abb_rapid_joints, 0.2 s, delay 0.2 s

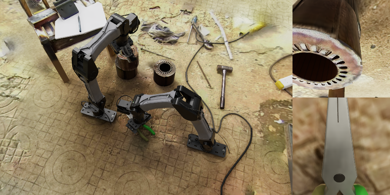R joints 91 117 81 -54 1 26, -7 62 19, 1 0 -100, 90 -43 0, 83. L joints -19 90 99 -90 -17 106, 290 265 250, 23 24 -94, -82 57 -6, 59. Camera -460 -131 1135, 49 16 -86, 32 -95 0
T_ROB_R: MoveAbsJ [90.8,116.5,81.1,-53.9,1.2,26.4], vmax, fine, tool0;
T_ROB_R: g_MoveTo 82.5;
T_ROB_L: MoveAbsJ [-19.3,89.6,98.8,-90.1,-17.0,106.5], vmax, fine, tool0;
T_ROB_L: g_MoveTo 58.9;

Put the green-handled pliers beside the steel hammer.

T_ROB_R: MoveAbsJ [90.9,116.7,80.4,-53.5,0.8,26.2], vmax, fine, tool0;
T_ROB_R: g_MoveTo 82.7;
T_ROB_L: g_MoveTo 60.1;
